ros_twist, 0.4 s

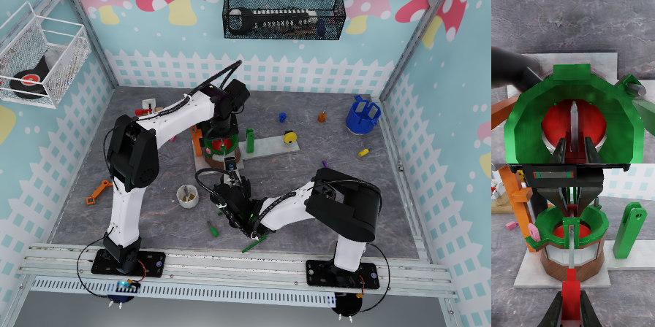R 258 36 108, 93 24 -29, 25 -97 -1, 14. L 395 71 117, 33 8 -94, 24 -97 0, 16. Camera -198 -32 845, 56 2 -83, 5 -100 1

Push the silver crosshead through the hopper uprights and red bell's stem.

right_twist: {linear: {x: 0.033, y: 0.009, z: 0.000}, angular: {x: 0.00, y: 0.00, z: 0.00}}
right_gripper: {position: 0.000}
left_twist: {linear: {x: 0.000, y: 0.000, z: 0.000}, angular: {x: 0.00, y: 0.00, z: 0.00}}
left_gripper: {position: 0.000}
